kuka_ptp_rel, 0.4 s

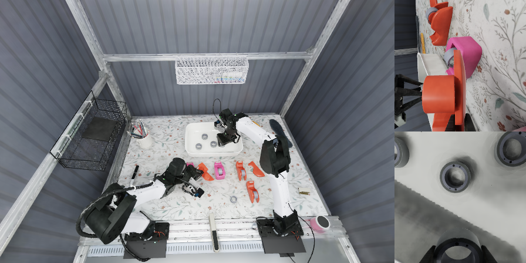R joints 24 130 115 -65 -7 -3, 432 -87 89, 10 20 -97, 46 -88 -13, 42. L joints -35 77 25 19 23 104, 244 50 93, 38 -76 -53, -26 46 -85, 9. Camera -121 66 886, 63 0 -77, -2 -100 -1

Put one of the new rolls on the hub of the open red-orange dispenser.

R: PTP_REL {A1 2.13, A2 -3.03, A3 -0.92, A4 -5.02, A5 -4.24, A6 -1.05}
R: GRIP(0.0)
L: GRIP(0.0)
